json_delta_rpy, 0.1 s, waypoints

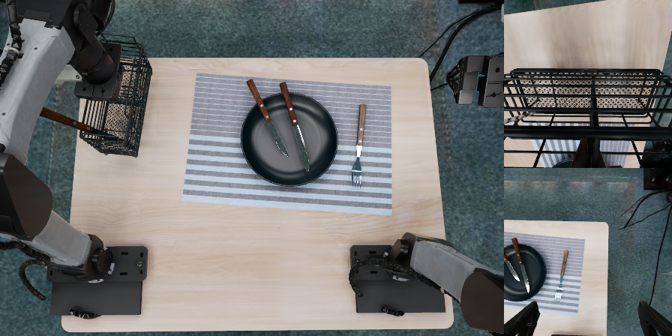R 276 -348 309, 47 2 -88, 3 -100 -1, 93. L 324 255 141, -2 -1 -100, 99 -11 -2, 3. Camera 26 6 858, 20 -1 -98, 0 -100 1

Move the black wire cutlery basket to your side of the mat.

{"left": {"position": {"x": 1.5, "y": -1.2, "z": 9.0}, "rotation": {"roll": 0.1, "pitch": -0.3, "yaw": 0.2}, "grip": 0.00}}
